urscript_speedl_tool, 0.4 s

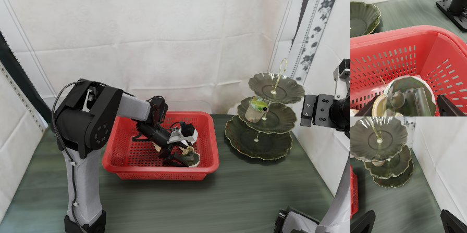R 354 361 416, 20 71 68, 96 0 -28, 92. L 43 605 502, 78 58 -23, -29 1 -96, 75. Camera 679, 0 65 76, 100 0 0

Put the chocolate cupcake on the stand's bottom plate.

speedl(in_tool([0.000, 0.000, 0.000, 0.00, 0.00, 0.00]), a=5) # right
rq_move(0) # right
speedl(in_tool([0.000, 0.000, 0.000, 0.00, 0.00, 0.00]), a=5) # left
rq_move(45) # left
